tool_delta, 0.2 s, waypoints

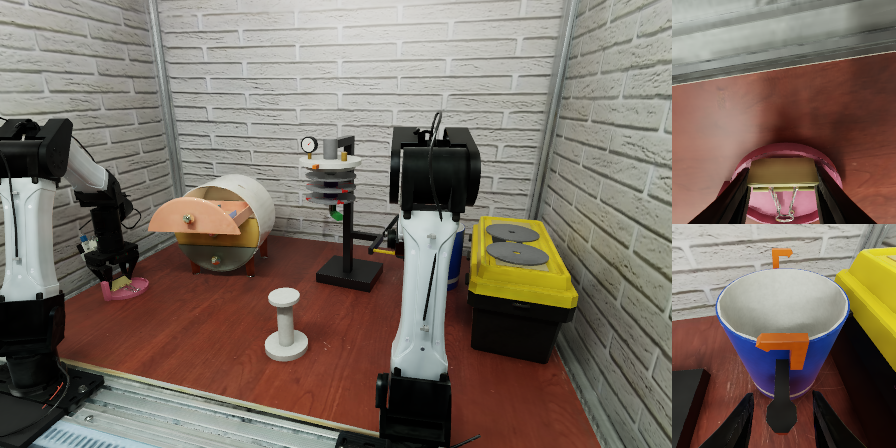R 219 336 793, 42 42 80, 89 0 -46, 45. L -563 439 836, -4 100 2, 40 0 92, 50. Camera 462, 0 32 95, 100 0 0

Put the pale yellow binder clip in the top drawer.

R500500500500500500499 L498502488502499500494
